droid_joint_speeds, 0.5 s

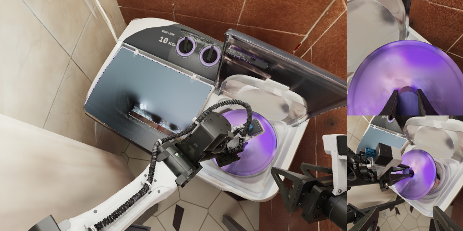R joints -6 56 66 -65 -30 -4, 237 -171 665, 55 45 -70, 25 -89 -37, 73. L joints -39 96 57 0 19 13, 317 -100 534, 36 -72 -59, -88 -47 3, 25. Camera 186 25 1102, 29 11 -95, 15 -99 -7

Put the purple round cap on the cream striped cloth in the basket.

[0.20, -0.04, -0.01, 0.16, 0.52, 0.12, 0.07, -0.03, 0.48, 0.40, -0.26, -0.11, 0.08, 1.00]
